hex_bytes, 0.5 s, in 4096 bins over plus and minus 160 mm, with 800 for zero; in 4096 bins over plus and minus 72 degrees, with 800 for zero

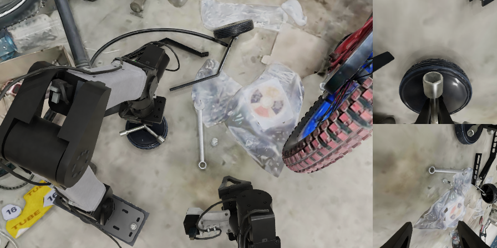R 96 709 31, -14 81 57, -19 -59 79, 61. L -105 789 224, -3 100 -5, 98 2 -18, 10. Camera 851, 0 97 26, 100 0 0

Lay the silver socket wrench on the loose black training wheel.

80080080080080080059E7C77928007FD8007D1FFF
